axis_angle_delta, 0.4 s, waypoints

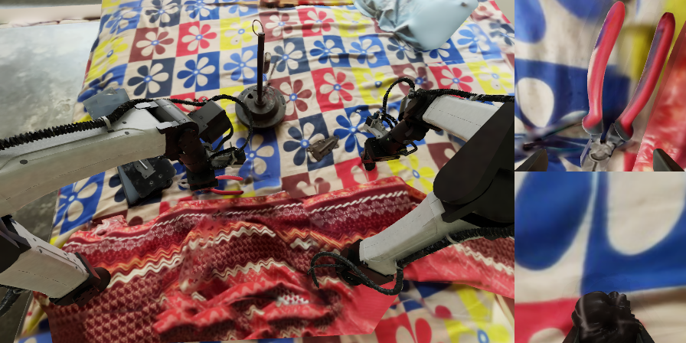R 317 -467 19, -1 2 -100, 11 -99 -2, 36. L 260 52 66, 2 -2 -100, -98 -19 -2, 75. Camera 60 -72 577, 37 -3 -93, -4 -100 2

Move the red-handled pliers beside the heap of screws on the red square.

right position: 0.0 0.0 0.1; rotation: 0.43 0.90 -0.03 0.1; gripper: 2.9
left position: -1.3 -0.4 1.5; rotation: 0.15 0.09 -0.99 12.2; gripper: 7.6
